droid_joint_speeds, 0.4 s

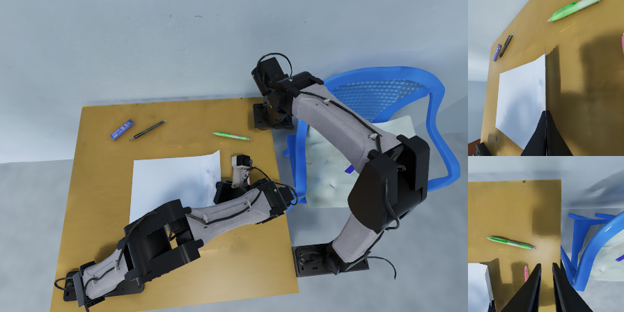R joints 23 111 91 -56 7 22, 397 -163 105, 26 -1 -97, -1 -100 1, 19. L joints -71 135 102 -78 -42 -67, 232 -8 37, 56 47 -68, -2 -82 -58, 1. Camera 59 -4 729, 36 -8 -93, -9 -99 5

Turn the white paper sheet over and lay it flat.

[0.00, 0.00, 0.00, 0.00, 0.00, 0.00, 0.80, 0.00, 0.03, 0.04, -0.02, 0.00, 0.00, 1.00]
